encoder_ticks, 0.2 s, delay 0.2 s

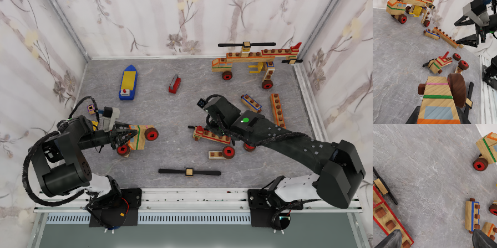R joints 50 79 57 -34 26 -15, 288 -100 157, 66 7 -74, 62 -60 50, 77. L joints 23 86 41 -67 78 83, 227 230 155, 35 -92 -19, -80 -40 46, 31. Camera -127 9 879, 47 2 -88, 1 -100 -2
2615,2948,2697,1664,2349,1879,77,2308,3025,2514,1283,2938,2998,31

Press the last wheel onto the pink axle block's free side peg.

2523,2891,2641,1606,2251,1894,78,2308,3025,2514,1286,2938,2998,0
